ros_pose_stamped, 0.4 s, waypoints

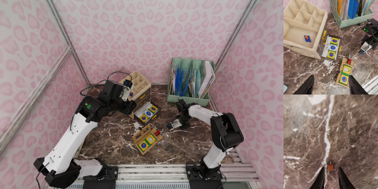R 284 -219 33, -1 0 -100, 95 32 -1, 27. L 261 122 363, 57 -41 -71, -51 -86 8, 61. Camera -117 55 887, 64 1 -77, 0 -100 -1
right_pose: {position: {x: 0.2837, y: -0.2193, z: 0.0328}, orientation: {x: -0.585, y: -0.811, z: 0.003, w: 0.001}}
right_gripper: {position: 0.0267}
left_pose: {position: {x: 0.2606, y: 0.1217, z: 0.3628}, orientation: {x: 0.896, y: -0.231, z: 0.355, w: 0.137}}
left_gripper: {position: 0.0610}

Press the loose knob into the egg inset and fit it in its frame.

right_pose: {position: {x: 0.2821, y: -0.2189, z: 0.0139}, orientation: {x: -0.586, y: -0.810, z: 0.001, w: 0.001}}
right_gripper: {position: 0.0266}
left_pose: {position: {x: 0.2605, y: 0.1218, z: 0.3626}, orientation: {x: 0.896, y: -0.231, z: 0.355, w: 0.137}}
left_gripper: {position: 0.0615}
